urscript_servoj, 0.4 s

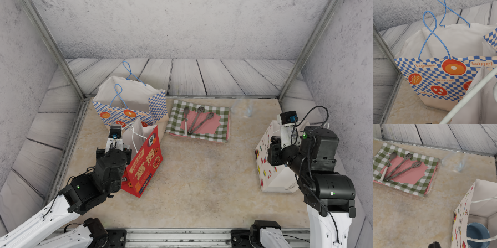R joints -2 55 88 -70 -7 -9, 230 -294 394, 81 9 -58, 15 -99 5, 0. L joints -48 51 52 -26 -55 -5, 270 212 334, 96 16 -23, 10 -96 -27, 5. Camera -102 -17 959, 57 -1 -82, 0 -100 1
servoj([-0.0332, 0.9580, 1.5444, -1.2211, -0.1181, -0.1493]) # right
rq_move(255) # right
servoj([-0.8446, 0.8895, 0.9102, -0.4567, -0.9633, -0.0798]) # left
rq_move(242) # left

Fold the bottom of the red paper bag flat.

servoj([0.1008, 0.9864, 1.5037, -1.2580, -0.0503, -0.0715]) # right
servoj([-0.8534, 0.8838, 0.9557, -0.4550, -1.0108, -0.0976]) # left
rq_move(255) # left
